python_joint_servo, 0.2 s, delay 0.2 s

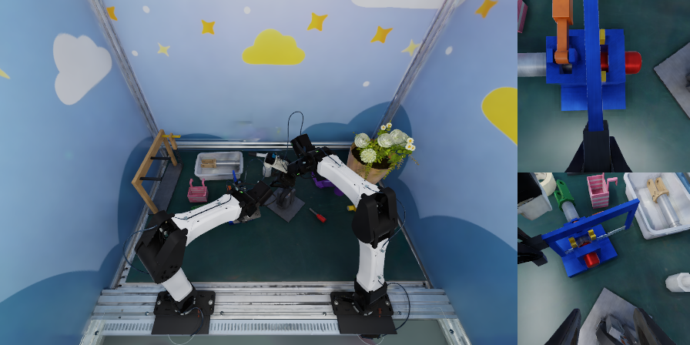R joints 26 115 105 -50 -34 -44, 401 -8 193, 13 69 -72, 98 -19 1, 47. L joints -44 95 70 -50 -23 -57, 294 110 115, 46 12 -88, 27 -96 1, 16. Camera -142 54 870, 65 0 -76, 0 -100 0
right.servo_j([0.447, 2.006, 1.830, -0.873, -0.599, -0.775])
right.gripper.move(0.047)
left.servo_j([-0.776, 1.651, 1.214, -0.877, -0.409, -0.995])
left.gripper.move(0.016)

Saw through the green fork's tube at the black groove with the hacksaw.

left.servo_j([-0.872, 1.596, 1.151, -0.910, -0.427, -1.075])
left.gripper.move(0.000)
